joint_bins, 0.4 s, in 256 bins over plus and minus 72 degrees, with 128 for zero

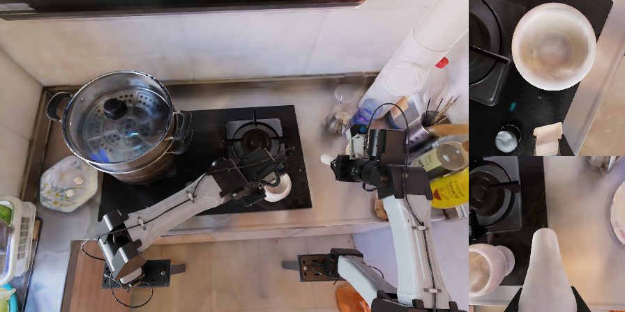R joints -5 68 69 -65 -9 1, 272 -306 226, 45 12 -88, -2 -99 -15, 34. L joints -58 109 98 -59 0 9, 230 -64 168, 17 -30 -94, -92 -39 -4, 17. Camera 28 5 924, 37 -2 -93, -3 -100 0

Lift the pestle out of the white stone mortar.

125 138 136 123 138 156 62 126 139 141 129 127 121 44
